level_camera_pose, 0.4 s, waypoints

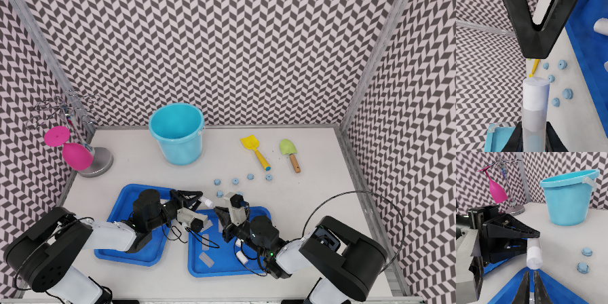R -43 745 382, -75 12 66, 66 20 72, 6. L -104 759 438, 77 25 59, -6 94 -33, 22. Camera 881, -1 77 64, 100 1 0
R489686346425512566566520572006 L474690359577525559494594467022

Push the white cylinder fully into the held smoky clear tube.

R483688351426512566567520572005 L474690359577526559494594467017
